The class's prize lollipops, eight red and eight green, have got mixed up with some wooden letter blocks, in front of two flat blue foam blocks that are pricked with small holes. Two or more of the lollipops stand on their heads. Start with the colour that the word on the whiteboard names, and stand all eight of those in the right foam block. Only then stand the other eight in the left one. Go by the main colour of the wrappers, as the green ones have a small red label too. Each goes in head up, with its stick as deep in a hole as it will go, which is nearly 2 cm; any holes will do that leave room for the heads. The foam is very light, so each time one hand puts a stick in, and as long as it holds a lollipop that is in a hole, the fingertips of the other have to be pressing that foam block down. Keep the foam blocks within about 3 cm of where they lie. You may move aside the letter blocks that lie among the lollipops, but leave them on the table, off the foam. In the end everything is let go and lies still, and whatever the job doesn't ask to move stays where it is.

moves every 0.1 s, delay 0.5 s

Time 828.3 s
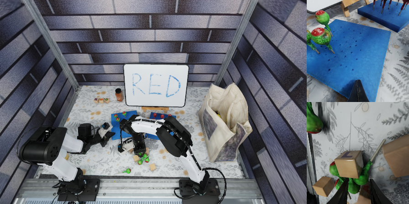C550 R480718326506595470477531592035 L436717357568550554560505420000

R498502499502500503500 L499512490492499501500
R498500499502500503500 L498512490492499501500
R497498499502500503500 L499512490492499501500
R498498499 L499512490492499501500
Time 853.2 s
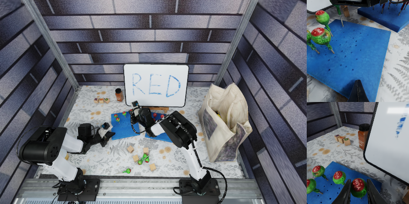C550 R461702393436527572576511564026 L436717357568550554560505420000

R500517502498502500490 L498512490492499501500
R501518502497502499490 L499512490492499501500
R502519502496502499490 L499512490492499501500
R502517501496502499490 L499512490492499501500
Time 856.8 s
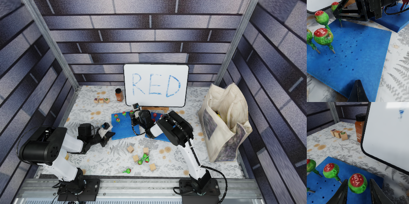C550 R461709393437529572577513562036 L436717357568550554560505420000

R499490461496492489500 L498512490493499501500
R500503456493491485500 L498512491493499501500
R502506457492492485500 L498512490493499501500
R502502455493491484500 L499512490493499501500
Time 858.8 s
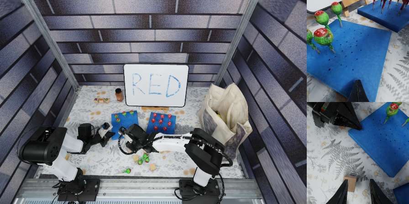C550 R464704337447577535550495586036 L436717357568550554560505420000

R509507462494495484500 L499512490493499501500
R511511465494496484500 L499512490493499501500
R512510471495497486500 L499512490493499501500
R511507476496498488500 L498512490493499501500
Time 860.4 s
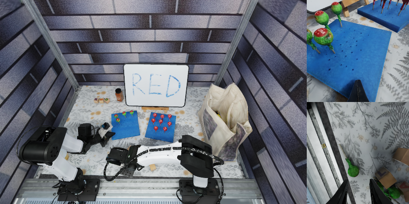C550 R464709305475596513527494596036 L436717357568550554560505420000

R504499495 L499512490493499501500
R504499496 L499512490492499501500
R503499498 L498512490493499501500
R502500499 L498512490493499501500
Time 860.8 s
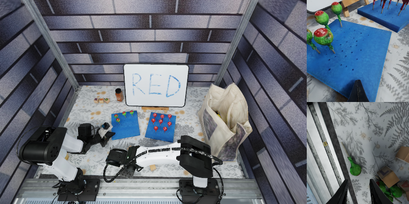C550 R465710304476596513526494596036 L436717357568550554560505420000

L499512490493499501500
L499512490493499501500
L499512490493499501500
L498512491493499501500
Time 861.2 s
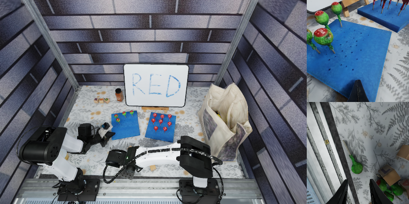C550 R465709303478597512526494596036 L436717357568550554560505420000

L498512490493499501500
R497509500 L499512490493499501500
R495517501 L499512490493499501500
R494518501 L499512490493499501500
R496519501 L498512490492499501500
R498517501 L498512490492499501500
R500517501 L499512490493499501500
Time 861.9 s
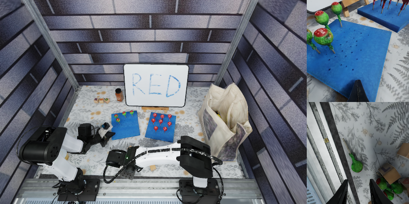C550 R466710303479597512526494596036 L436717357568550554560505420000

R501517501 L499512490493499501500
R501516501 L499512490493499501500
R501514501 L498512490493499501500
R502514501 L499512490492499501500
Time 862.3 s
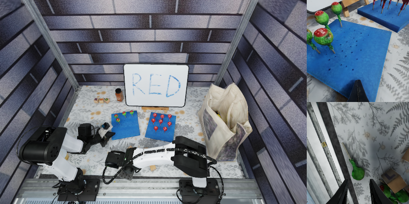C550 R464714303479597512526494596036 L436717357568550554560505420000

R503514501 L499512490493499501500
R504512501 L499512490493499501500
R504510501 L498512491493499501500
R504507501 L498512490492499501500
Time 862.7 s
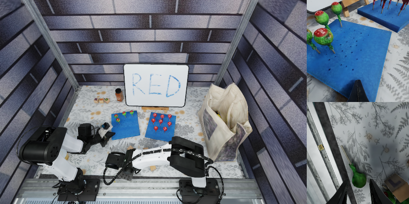C550 R463717303479597512526494596036 L436717357568550554560505420000

R504507501 L499512490492499501500
R505507501 L499512490493499501500
R505507501 L499512490493499501500
R505506501 L498512491493499501500
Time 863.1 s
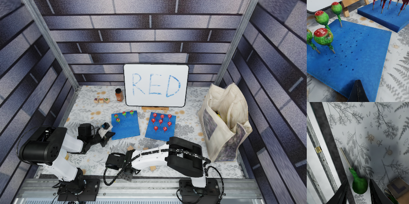C550 R463719303478597512526494596036 L436717357568550554560505420000

R503503501500500500465 L498512490492499501500
R501501501500500500465 L499512490492499501500
R500500501500500500476 L499512490493499501500
R500500500500500500476 L499512490493499501500
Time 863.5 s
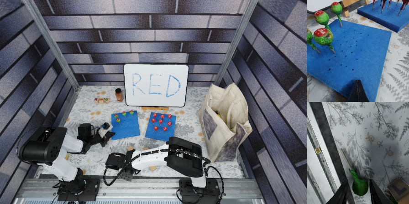C550 R463720303478597512526494596036 L436717357568550554560505420000

R500500500500500500476 L499512490493499501500
L498512490493499501500
L498512491493499501500
L498512490493499501500
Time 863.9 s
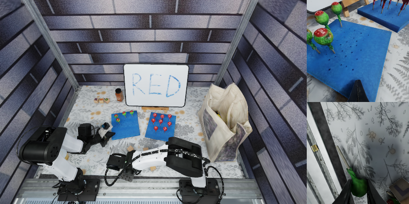C550 R463721303479597512526494596025 L436717357568550554560505420000

L499512490493499501500
L499512490493499501500
L499512490493499501500
L499512490493499501500
L499512490493499501500
L498512490493499501500
L498512490493499501500
L498512490492499501500
L499512490493499501500
L499512490493499501500
R500494500 L499512490493499501500
R500488500 L499512490492499501500
R500475501499498500490 L499512490493499501500
R499462501499497500490 L498512490493499501500
R495461505498490500490 L498512491493499501500
R492464509497485501490 L498512490493499501500
R494476512496479499490 L499512490493499501500
R496484511495476498490 L499512490492499501500
R496490509494473497490 L499512490493499501500
R495495508494472496490 L499512490493499501500
R496497507494471495490 L499512490493499501500
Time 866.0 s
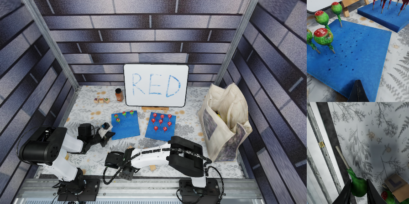C550 R463716303481598509521495598025 L436717357568550554560505420000

R497496506494471495490 L498512490493499501500
R497496506493472496490 L498512491493499501500
R498498506493473496490 L498512490493499501500
R500505503494479497490 L499512490493499501500
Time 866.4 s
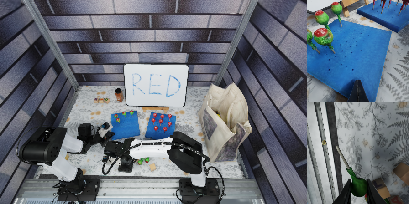C550 R461712309481598501501499600025 L436717357568550554560505420000

R502511499495485497490 L499512490493499501500
R503512496496490498490 L499512490493499501500
R502508496497494499490 L499512490493499501500
R501507497497497500490 L499512490492499501500
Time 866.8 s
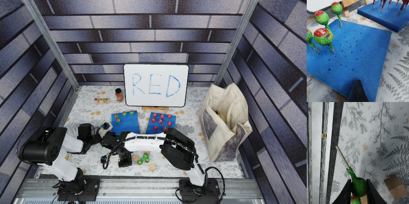C550 R459712313486599492476504597025 L436717357568550554560505420000

R501508497 L498512491493499501500
R501510498 L498512491493499501500
R501511498 L498512490493499501500
R501510498 L499512490493499501500
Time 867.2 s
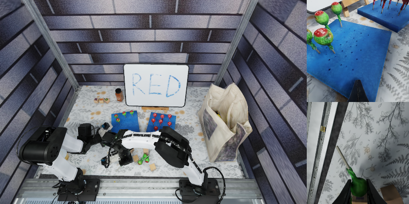C550 R458716314490599488463508592025 L436717357568550554560505420000

R501508498 L499512490493499501500
R501507498 L499512490493499501500
R501505499 L499512490493499501500
R502504498 L499512490493499501500
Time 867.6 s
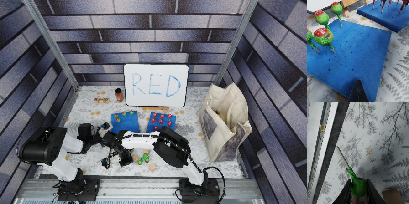C550 R458718313491599487461508592025 L436717357568550554560505420000

R502503498 L498512490492499501500
R502503498 L498512491493499501500
R502502498498500499514 L498512490493499501500
R503502498498500499511 L499512490493499501500
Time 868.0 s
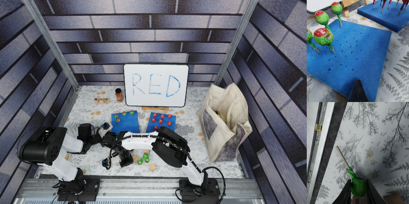C550 R458720313490599487461508592025 L436717357568550554560505420000

R503502498498500499509 L499512490493499501500
R502501499 L499512490493499501500
L499512490493499501500
L498512490493499501500
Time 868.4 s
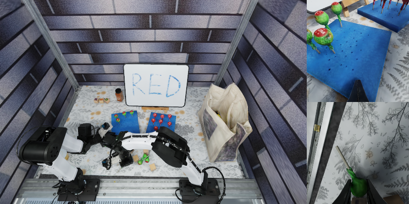C550 R458720313490599487461508592025 L436717357568550554560505420000

L498512490493499501500
L499512490493499501500
L499512490493499501500
L499512490493499501500
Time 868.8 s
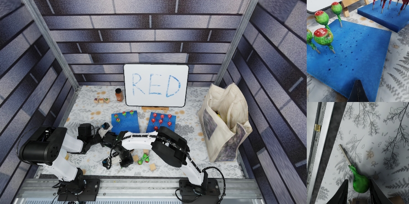C550 R458721313490598485461510592035 L436717357568550554560505420000

L498512490493499501500
L498512490492499501500
L499512490493499501500
L499512490493499501500
L499512490493499501500
L498512490493499501500
L499512490493499501500
L499512490493499501500
L499512490493499501500
R501483501 L498512491493499501500
R502466503 L498512491493499501500
R501463503503504498500 L499512490493499501500
R500464503506508497500 L499512490493499501500
R502472501509513493500 L499512490493499501500
R503478500512517491500 L498512490493499501500
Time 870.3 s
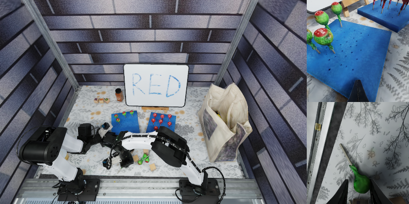C550 R459721313491598485461511592035 L436717357568550554560505420000

R501483498509536492500 L498512490492499501500
R503491499505555493500 L499512490493499501500
R505496502502570494500 L499512490493499501500
R503497504502578495500 L499512490493499501500
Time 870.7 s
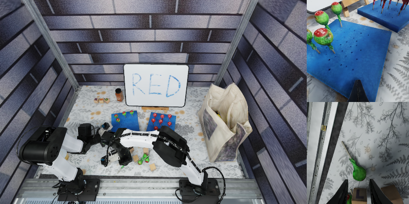C550 R459715314494599486465511593035 L436717357568550554560505420000

R501497503502581496500 L498512491493499501500
R499497503502583497500 L498512490492499501500
R498497503502584497500 L499512490493499501500
R498497503502584498500 L499512490493499501500
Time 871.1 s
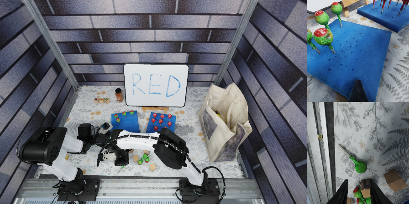C550 R459710313498600493498507600035 L436717357568550554560505420000

R498497502501585498500 L499512490492499501500
R498497503501585498500 L498512490493499501500
R498497503501585498500 L499512490493499501500
R498497503501585498500 L499512490493499501500
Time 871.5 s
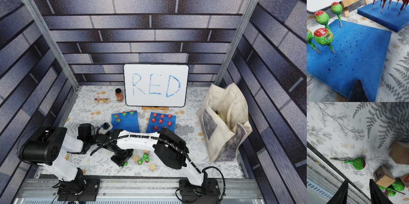C550 R460710312499600494567505574035 L436717357568550554560505420000

R498497503502562499500 L499512490493499501500
R499497504502539499500 L498512491493499501500
R499497505502521500500 L498512491492499501500
R500497505503511500500 L499512490493499501500
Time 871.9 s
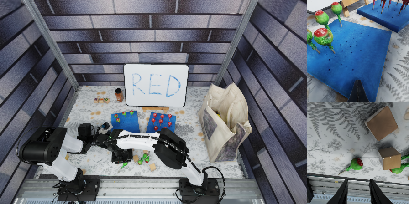C550 R460710311498600495600502504035 L436717357568550554560505420000

R500497504503506500500 L499512490493499501500
R500497504503504501500 L499512490493499501500
R499497504503503501500 L498512491493499501500
R500497504503502500500 L498512490493499501500
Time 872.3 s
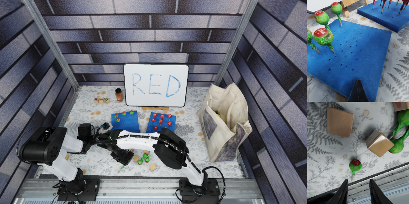C550 R460710311499600496587499450035 L436717357568550554560505420000

R500497504503502500500 L499512490493499501500
R500497503503502500500 L499512490492499501500
R500497503503502500500 L499512490492499501500
R500497503 L498512490493499501500
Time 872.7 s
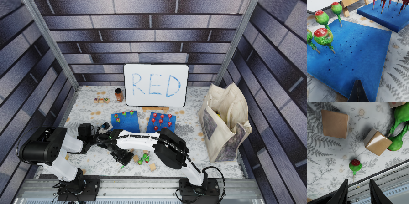C550 R460710311499600496584499445035 L436717357568550554560505420000

R500498503 L498512490493499501500
R500498503 L499512490493499501500
R500498502 L499512490492499501500
R499498501 L499512490492499501500
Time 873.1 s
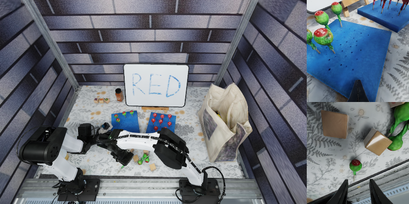C550 R460710311499600496583499444035 L436717357568550554560505420000

R499497500 L498512490493499501500
R499498500 L499512490493499501500
R499498500 L499512490492499501500
R499498500 L499512490493499501500
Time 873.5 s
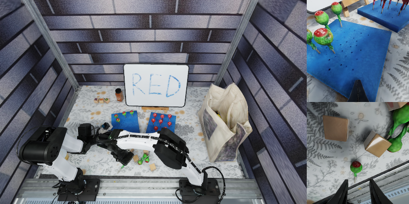C550 R460710312499600498582500443035 L436717357568550554560505420000

R499498500 L498512491493499501500
R499498500 L498512490493499501500
R499498500 L499512490493499501500
R499498500 L499512490493499501500
R498507500499499501500 L499512490493499501500
R496514500 L498512490493499501500
R496517499499498501500 L498512490493499501500
R500522498 L499512490493499501500
R503525497498498498500 L499512490493499501500
R503526497498498497500 L499512490493499501500
R503525497498498497500 L498512490492499501500
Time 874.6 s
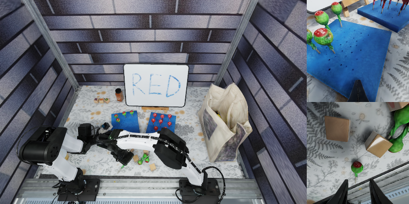C550 R459710312498600499582501443035 L436717357568550554560505420000

R503525497498498497500 L498512490493499501500
R506527496498498496500 L499512490493499501500
R506528496497499495500 L499512490493499501500
R506529496497499495500 L499512490493499501500
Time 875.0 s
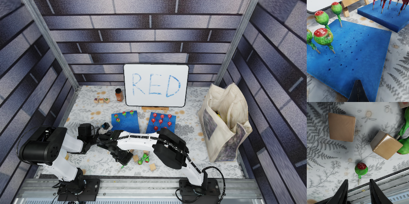C550 R458712313495600500582504443035 L436717357568550554560505420000

R506526496497499495500 L498512490493499501500
R507524495497498495500 L498512490493499501500
R507522495497499495500 L499512490492499501500
R508521495497499495500 L499512490493499501500
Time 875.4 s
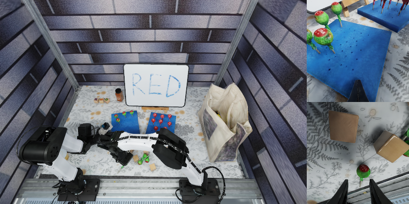C550 R457714313494600500582506444035 L436717357568550554560505420000

R508521495497499494500 L499512490493499501500
R508521495497499494500 L498512490493499501500
R507518496497499495500 L498512490493499501500
R505512497498499497465 L499512490493499501500
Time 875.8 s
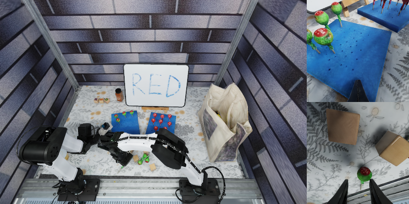C550 R457716313493600501582506444035 L436717357568550554560505420000

R503505498499499499465 L499512490493499501500
R500500499500499500475 L499512490493499501500
R500500499500500500475 L498512491493499501500
R501500499500500500475 L498512490493499501500
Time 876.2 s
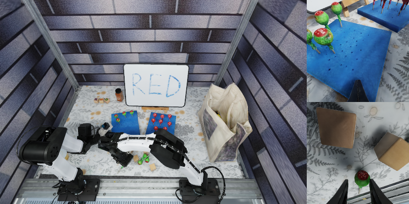C550 R458719313496600499583503444035 L436717357568550554560505420000

L499512490493499501500
L499512490492499501500
L499512490493499501500
L498512490493499501500
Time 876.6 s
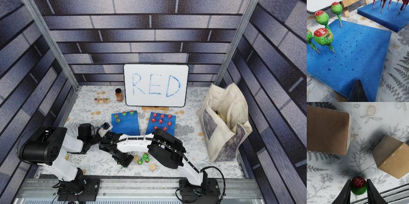C550 R458721312498600498583501444026 L436717357568550554560505420000

L498512490493499501500
L499512490493499501500
L499512490493499501500
L499512490492499501500
L498512491493499501500
L498512490493499501500
L499512490492499501500
L499512490493499501500
L499512490493499501500
R500495500 L498512490493499501500
R500489500 L498512490493499501500
R500475500501499500490 L499512490492499501500
R500460501503498501490 L499512490492499501500
R497451505508494502490 L499512490493499501500
R492444509514490505490 L498512490493499501500
R491445514520486506490 L499512490493499501500
R492450516523483506490 L499512490492499501500
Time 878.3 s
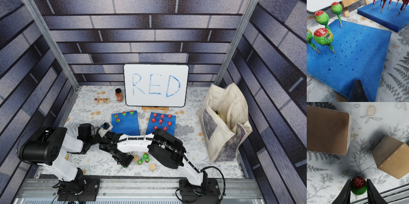C550 R459721312498600498583501444026 L436717357568550554560505420000

R492456521525482506490 L499512490493499501500
R492459525527482506490 L498512491493499501500
R491462528527482506490 L498512491493499501500
R489462530528482506490 L499512490493499501500
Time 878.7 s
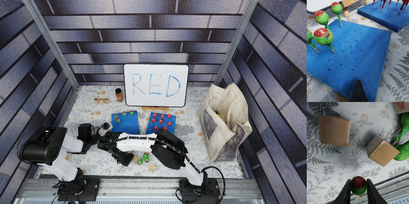C550 R460714312500600502586501448026 L436717357568550554560505420000

R487461533528481507490 L499512490492499501500
R486460534528481508490 L499512490493499501500
R485459535528481508490 L498512490493499501500
R483459537529481509490 L498512490493499501500
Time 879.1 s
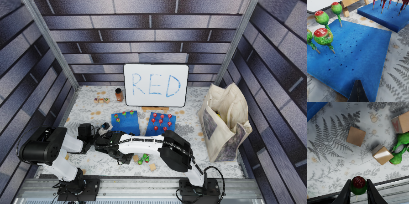C550 R460706316496598521593511465026 L436717357568550554560505420000

R483459540529482509490 L499512490493499501500
R482458542529482510490 L499512490493499501500
R481457545530483511490 L499512490493499501500
R480455547530483512490 L498512491493499501500
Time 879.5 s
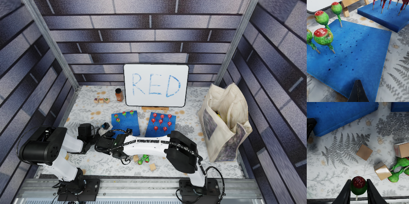C550 R461702323491592538598516485026 L436717357568550554560505420000

R479454547530482512490 L498512490492499501500
R478452547530482512490 L499512490493499501500
R477451548531482513490 L499512490492499501500
R476450547531482514490 L499512490493499501500
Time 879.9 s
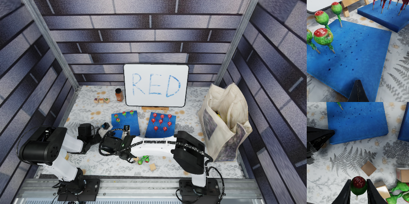C550 R461699331480583553598518509026 L436717357568550554560505420000

R475449547531481515490 L498512490493499501500
R474447546531480515490 L499512490493499501500
R473446546531479516490 L499512490492499501500
R473449545531479515490 L499512490493499501500
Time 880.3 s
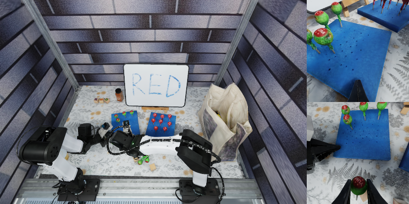C550 R461698342468571563594515530026 L436717357568550554560505420000

R474456544530479514490 L498512491493499501500
R476462543530479512490 L498512490493499501500
R477465539529479512490 L499512490493499501500
R478465535529480512490 L499512490493499501500
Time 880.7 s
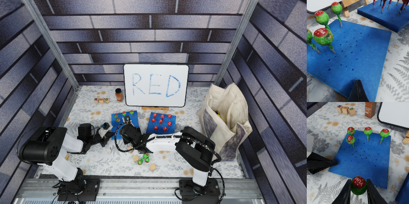C550 R460697355455556569587510549026 L436717357568550554560505420000

R478471524524484512490 L499512490492499501500
R479474516520488512490 L498512490493499501500
R480468510516492512490 L498512490493499501500
R483468508514495511490 L499512490493499501500
